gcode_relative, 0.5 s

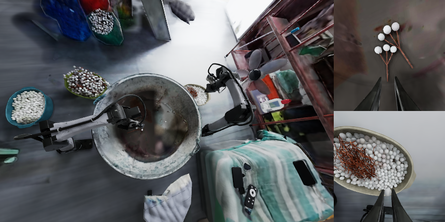R 335 -518 153, 9 2 -100, 8 -100 -2, 13. L 109 123 133, -6 -3 -100, -93 35 4, 24. Camera 0 0 850, 24 -21 -95, -10 -98 19

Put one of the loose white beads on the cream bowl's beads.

T1 G91 G1 X2.4 Y-13.6 Z-31.2 A0.0 B1.8 C-3.6 S6.2
T2 G91 G1 X0.0 Y0.0 Z0.0 A0.0 B0.0 C0.0 S23.7
